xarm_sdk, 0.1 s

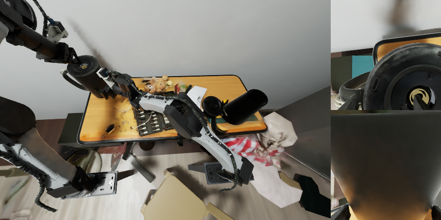R 453 280 100, 48 88 -8, 88 -48 -1, 93. L 485 369 209, 42 -5 -91, -13 -99 0, 61. Camera 55 4 562, 44 -7 -90, -8 -100 4
right.set_servo_cartesian([453.0, 280.1, 100.1, -174.8, -85.6, 56.2])
right.set_gripper_position(844)
left.set_servo_cartesian([485.0, 369.1, 209.3, -179.9, -24.8, -7.3])
left.set_gripper_position(561)

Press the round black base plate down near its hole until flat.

right.set_servo_cartesian([453.1, 281.1, 112.1, -181.0, -87.0, 62.4])
right.set_gripper_position(833)
left.set_servo_cartesian([480.7, 366.5, 235.8, -180.1, -24.1, -7.3])
left.set_gripper_position(564)
